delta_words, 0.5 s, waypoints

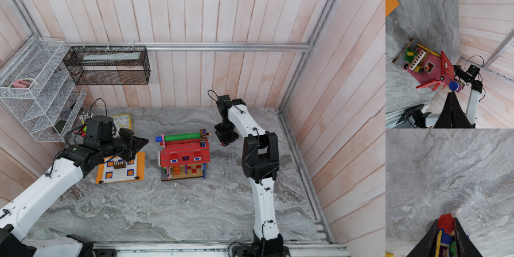R 146 803 579, -1 100 5, 52 4 -86, 27. L -175 627 456, 62 54 57, 19 -81 56, 3. Camera 877, 0 77 64, 100 0 0

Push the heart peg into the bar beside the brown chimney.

R left 30 up 112 near 26 tipaway 2 ccw 3 tipleft 26 close 12 L right 0 tipaway 0 close 1
